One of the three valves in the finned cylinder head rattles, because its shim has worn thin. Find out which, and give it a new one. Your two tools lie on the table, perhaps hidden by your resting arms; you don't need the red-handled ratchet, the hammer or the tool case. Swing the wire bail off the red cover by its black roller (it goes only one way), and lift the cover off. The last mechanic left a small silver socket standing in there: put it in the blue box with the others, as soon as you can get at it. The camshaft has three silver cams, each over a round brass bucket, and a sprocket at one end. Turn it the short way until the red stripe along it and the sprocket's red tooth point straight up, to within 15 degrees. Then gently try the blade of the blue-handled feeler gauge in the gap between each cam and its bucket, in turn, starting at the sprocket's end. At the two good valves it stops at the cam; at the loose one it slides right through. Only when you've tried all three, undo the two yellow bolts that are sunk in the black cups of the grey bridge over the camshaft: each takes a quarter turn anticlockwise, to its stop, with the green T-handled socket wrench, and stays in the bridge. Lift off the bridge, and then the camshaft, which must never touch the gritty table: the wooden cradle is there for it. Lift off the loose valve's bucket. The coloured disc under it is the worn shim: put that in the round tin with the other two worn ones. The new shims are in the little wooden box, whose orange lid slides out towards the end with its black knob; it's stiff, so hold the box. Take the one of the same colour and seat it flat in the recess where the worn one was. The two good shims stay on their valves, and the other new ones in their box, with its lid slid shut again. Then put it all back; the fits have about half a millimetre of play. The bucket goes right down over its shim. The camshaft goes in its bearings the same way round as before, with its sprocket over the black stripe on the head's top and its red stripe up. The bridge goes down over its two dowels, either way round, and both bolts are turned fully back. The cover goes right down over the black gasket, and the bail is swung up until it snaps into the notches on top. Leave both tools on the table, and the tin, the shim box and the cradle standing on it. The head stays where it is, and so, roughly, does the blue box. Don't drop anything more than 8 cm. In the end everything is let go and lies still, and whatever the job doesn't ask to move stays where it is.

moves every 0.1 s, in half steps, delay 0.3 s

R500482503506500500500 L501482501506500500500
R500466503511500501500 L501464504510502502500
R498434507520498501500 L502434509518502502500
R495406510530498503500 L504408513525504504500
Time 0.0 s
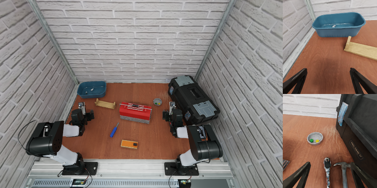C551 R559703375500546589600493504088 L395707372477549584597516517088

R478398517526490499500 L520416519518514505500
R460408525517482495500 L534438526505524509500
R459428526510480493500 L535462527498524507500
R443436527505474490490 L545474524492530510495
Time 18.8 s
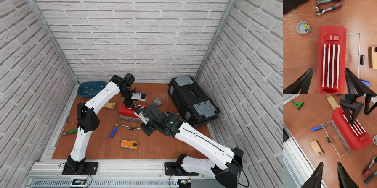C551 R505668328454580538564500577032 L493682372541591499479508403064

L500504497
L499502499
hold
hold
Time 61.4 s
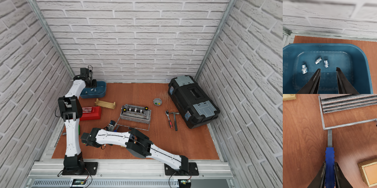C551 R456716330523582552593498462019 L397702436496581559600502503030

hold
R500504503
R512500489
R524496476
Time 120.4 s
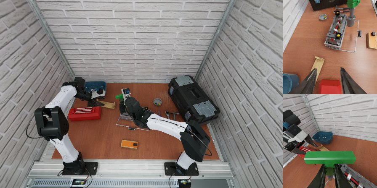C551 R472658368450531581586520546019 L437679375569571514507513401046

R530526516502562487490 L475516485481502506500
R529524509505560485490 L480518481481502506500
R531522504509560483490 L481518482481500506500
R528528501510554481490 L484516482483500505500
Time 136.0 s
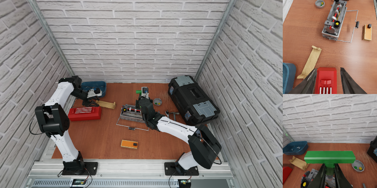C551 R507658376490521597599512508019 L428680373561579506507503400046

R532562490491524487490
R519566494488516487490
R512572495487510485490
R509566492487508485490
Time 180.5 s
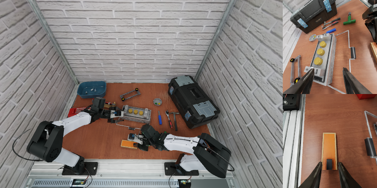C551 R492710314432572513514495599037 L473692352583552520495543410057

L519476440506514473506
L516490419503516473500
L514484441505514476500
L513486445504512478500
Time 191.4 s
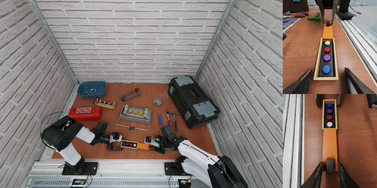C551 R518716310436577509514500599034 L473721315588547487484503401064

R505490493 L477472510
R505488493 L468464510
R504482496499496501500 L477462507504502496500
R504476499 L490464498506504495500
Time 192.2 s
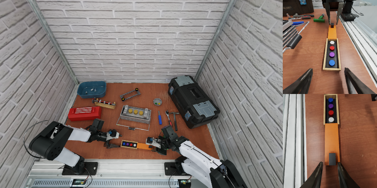C551 R521716308439579508515501599034 L469715318587548493488506401064

R495470507501498507500 L525440542516500497500
R494468508504498507500 L525442542514500498500
R490466509507498510500 L529440550511496503500
R488466508509496510500 L528448555504492507500
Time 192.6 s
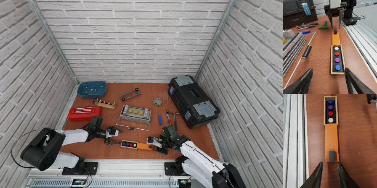C551 R523713308439579508515501599034 L471705324590544498488519403064

R487466509509496510500 L532446563501488513500
R488470508508496509500 L522464545498490510500
R487470509507496510500 L523478547492488515494
R487470509508496509500 L527488551485484519494
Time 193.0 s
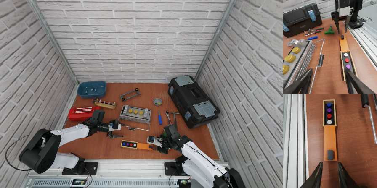C551 R523711309438578511515498599034 L476696331589545502489526404064

R488468511509496510500 L536478567485482522500
R487464512511496512500 L541476576485478525500
R487464512512496511500 L543486574481476530500
R485466511509496510500 L536502561480478529500
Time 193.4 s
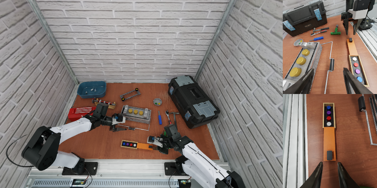C551 R523709310437576513515495599034 L481690341585552506493523403059

R485464511512496511500 L535510560478476533494
R485462511512498511500 L535514560478474536494
R487466509509498510500 L529512550483478532500
R488466511509498510500 L533512548484476533495
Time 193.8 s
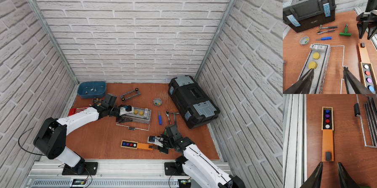C551 R522707310435574517515491598034 L489686352578562510500517401056

R487466509509498510500 L533516548484472539495
R487464509512496511500 L544518555485468543494
R487464509512496511500 L541522549488466546500
R488464511511496509500 L524540532486470545500
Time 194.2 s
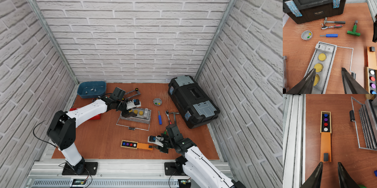C551 R522705311433572520516486598034 L495686360568573513506511401050

R487468509508496509500 L509552522486472542500
R488470508508496509500 L492562510487480533500
R490474507507496507500 L484560503487486525500
R488474505507496507500 L486548502491490517500
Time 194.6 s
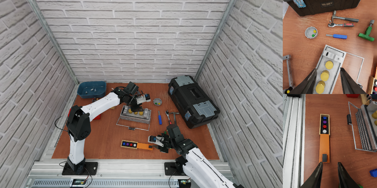C551 R522702312432569524516482597034 L505688368549585517517509402045

R488476505504496507500 L494536505494494511500
R488476505504496507500 L501524507498496507500
R491480505504498507500 L504520507497498506500
R493486504 L503520506
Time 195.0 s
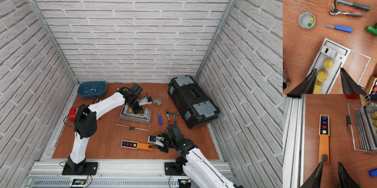C551 R521702312431569524516482597034 L503695368539591514521506402045

R496492501 L504522504498498504500
R497494503 L503526503497498506500
R498496504 L501528504497498506500
R498496504 L503524503
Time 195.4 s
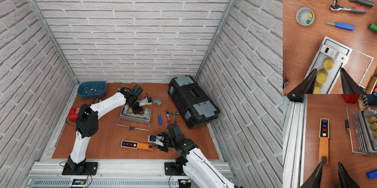C551 R520700312429567524515481597034 L503697368538592513522505403045

L503516503
L504510504
L504510504
L504510504
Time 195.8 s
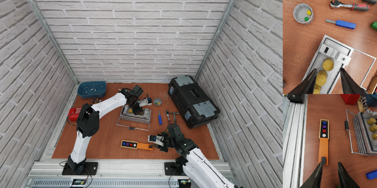C551 R520699312429566524515480597034 L503699368536592512522504403045

L504508504
L504504502
hold
hold
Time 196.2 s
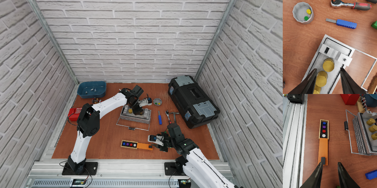C551 R520699313429566525515480597034 L503700369536593512522504403045

hold
hold
hold
L499510501499500501500
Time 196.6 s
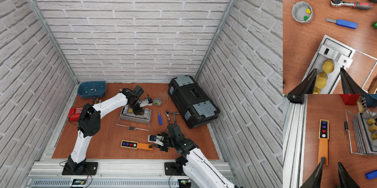C551 R520699313429566525515480597034 L503700368535593512522504403045

L497518500
L497524500496500504500
L497522500
L496522501
L496520501497500503500
L496518501
L496524501496500504500
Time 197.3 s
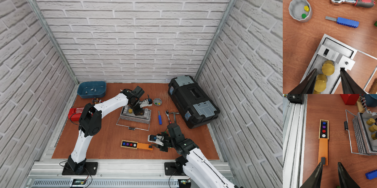C551 R520699313429566525515480597034 L503703368534594510522503403045

L496520501
L496516501
L496506501
L496502501
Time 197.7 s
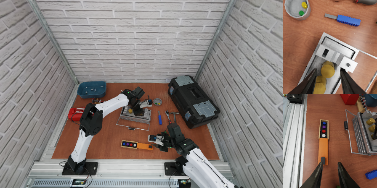C551 R520699313429566525515480597034 L503705368533594509522502403045

L496502501
L496502501
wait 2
L499502499500500500490
L499502499500500500490
L499502499500500500481
L499502499500500500481
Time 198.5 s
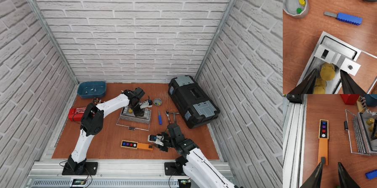C551 R520699313429566525515480597034 L503707368532594509522501403043

L500502497500500500481
L499502499499500499490
L499502499499500499490
L499502499500500500490
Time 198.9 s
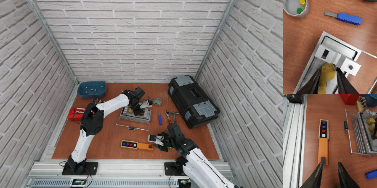C551 R520699313429566525515480597034 L503707368532594509522502403030

hold
hold
hold
hold
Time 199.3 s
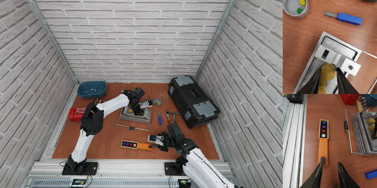C551 R520699313429566525515480597034 L503707368532594509522502403030

L500490497501500499490
L501478499503500497490
L501466501504500496490
L501452501506500495490
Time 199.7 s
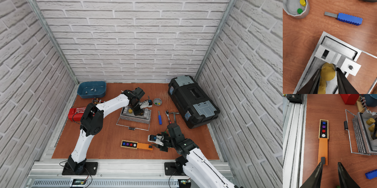C551 R520699313429566525515480597034 L503707368533594509522502403030

L501432504510500491490
L503410506513498488490
L500388497516496485490
L496374487516496482490
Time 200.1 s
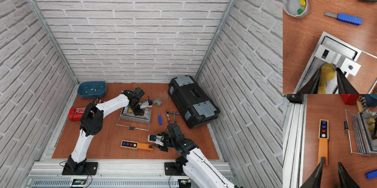C551 R520699313429566525515480597034 L503706368533594510522502403030

L482388465514490485490
L470406449509484489490
L470426446506482492490
L472438448506478492490
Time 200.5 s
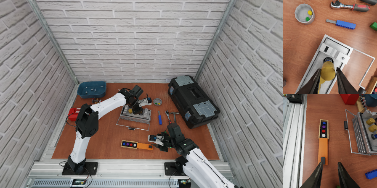C551 R520699313429566525515480597034 L502696367537592514524505403030

L467446452506476492490
L460450447506472492490
L477450472509478489490
L476454473511478488490
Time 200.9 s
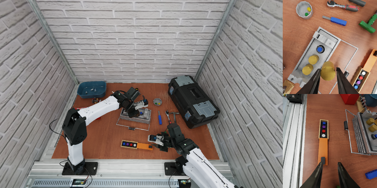C551 R520699313429566525515480597034 L494690354535592515532503405030

L470464470509478489490
L457472452508474490490
L476464470509480492490
R498488510499500496500 L483464481512482489490
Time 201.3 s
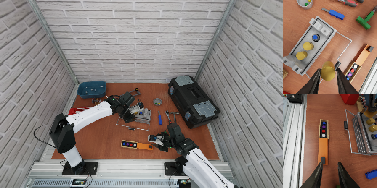C551 R520699313429566525515480597034 L487689345534593517541502409030

R496476520496502493500 L482472486510482491490
R491460538495504488500 L471486477507482493490
R489454548494504484500 L473482476509482492490
R491464543492504483500 L484474488509484489490
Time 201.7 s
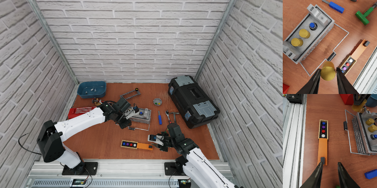C551 R520696314429566525516480597034 L481689337533592519548501412030

R490470546491504481500 L492474497510486491490
R490478549488506478500 L497474506510486491490
R489474556488506478500 L498480507510488491490
R484478563490506477500 L497480503509490492490
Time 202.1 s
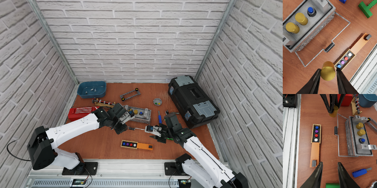C551 R517689323434570526517480597034 L476691332531593520553500415030

R485486564489506475500 L497478503510490491490
R485494562487506477500 L500478503510492491490
R484502563487506477500 L501482504510492493490
R482508564489506475500 L501486507507494496490
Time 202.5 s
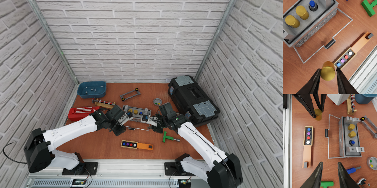C551 R513681336442578525518482597034 L473692329530593521557500418030

R481514563487506474500 L502490509507494496490
R480522564487506474495 L501492507506494497490
R481530566487506474495 L500496506506494497490
R483534561487504474500 L501494507506494497490
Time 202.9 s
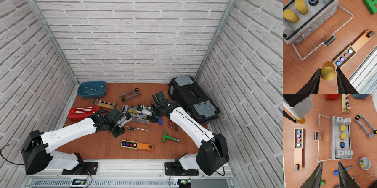C551 R509679350451584525519483597034 L472694328529593521558499419030

R483546559486504472500 L503498506506494500490
R483552553486504472500 L504498507506494500490
R490548533487502477500 L505494509507496499490
R498556515484502479500 L504498510504496499490
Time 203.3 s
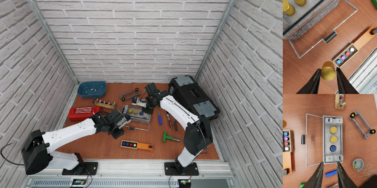C551 R504681363460589523520483597030 L470697326527594519560499420030

R501560504484502482500 L504500510504496499490
R500552500487500485500 L505498512504496499490
R502556493485500486500 L505498512506496500490
R502552487484500488500 L505496512506496500490
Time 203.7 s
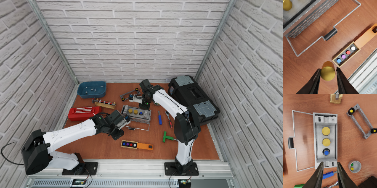C551 R502686370468592521520485597030 L469699325525595518560499420030

R502548487485500489500 L505496512506496500490
R502548487485498489500 L505496512
R502540487486498491500 L508494512
R502538487489498491500 L508492512
